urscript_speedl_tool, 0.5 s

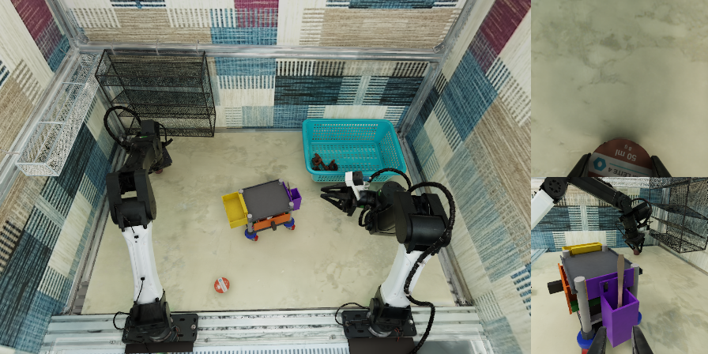R 193 817 513, -99 -2 17, 17 1 99, 20. L -389 951 709, -22 91 35, 86 1 51, 42. Camera 982, 1 82 57, 100 -1 0

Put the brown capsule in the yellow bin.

speedl(in_tool([0.000, 0.000, 0.000, 0.00, 0.00, 0.00]), a=5) # right
rq_move(200) # right
speedl(in_tool([-0.054, 0.053, -0.168, -0.21, 0.03, 0.40]), a=5) # left
rq_move(149) # left
